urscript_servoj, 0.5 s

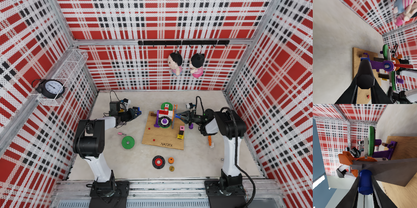R joints 7 128 51 84 -72 91, 398 -95 127, 19 98 3, 9 2 -100, 26. L joints -1 104 54 9 46 -28, 431 176 114, 51 -73 -45, -18 -61 77, 26. Camera -126 56 880, 64 0 -77, -1 -100 0
servoj([0.1168, 2.2366, 0.8825, 1.4703, -1.2578, 1.5919]) # right
rq_move(184) # right
servoj([-0.0097, 1.8204, 0.9459, 0.1625, 0.8094, -0.4839]) # left
rq_move(185) # left

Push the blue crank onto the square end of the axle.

servoj([0.1228, 2.2353, 0.8812, 1.4677, -1.2518, 1.5870]) # right
rq_move(193) # right
servoj([-0.0478, 2.0777, 1.0414, 0.8189, 1.1314, -1.0782]) # left
rq_move(255) # left
